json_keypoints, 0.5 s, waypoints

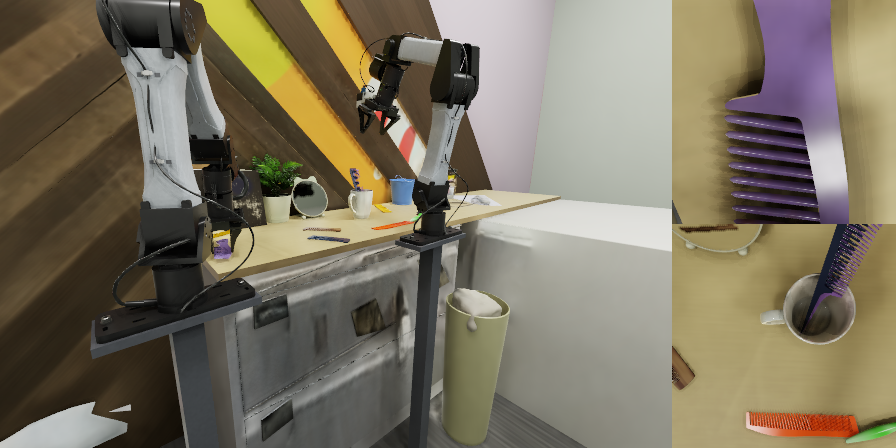R 275 -350 315, 45 1 -89, 3 -100 0, 91. L 246 175 20, 19 -4 -98, -30 -95 -2, 40. Camera -448 375 230, 77 -60 -22, -62 -79 -1
{"right": {"points": [220.3, -351.2, 422.3, 273.3, -294.4, 315.3, 276.1, -405.3, 315.4]}, "left": {"points": [222.5, 179.7, 137.8, 236.6, 146.2, 19.6, 254.5, 203.5, 20.7]}}

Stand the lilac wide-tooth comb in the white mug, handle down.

{"right": {"points": [220.2, -351.2, 422.3, 273.2, -293.8, 315.3, 276.0, -405.9, 315.4]}, "left": {"points": [263.1, 116.9, 195.5, 278.5, 84.3, 80.6, 293.9, 97.1, 80.8]}}
